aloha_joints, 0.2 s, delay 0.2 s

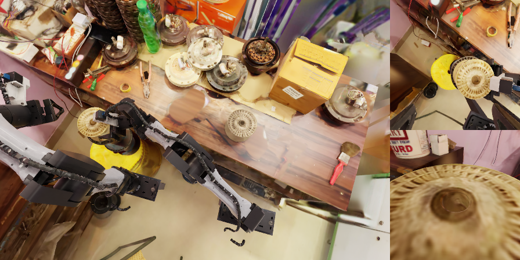R joints 64 154 112 19 -43 -16, 185 415 49, -32 90 -28, 94 34 0, 93. L joints 73 85 92 -84 21 43, 141 488 251, 40 10 -91, 44 -89 9, 93. Camera 48 -14 820, 27 7 -96, 26 -97 0
[1.275, 1.488, 1.613, -1.464, 0.362, 0.757, 0.99, 1.114, 2.683, 1.963, 0.325, -0.758, -0.273, 0.99]

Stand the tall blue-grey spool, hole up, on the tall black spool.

[1.230, 1.392, 1.612, -1.468, 0.247, 0.640, 1.00, 1.102, 2.646, 1.911, 0.340, -0.774, -0.275, 1.00]
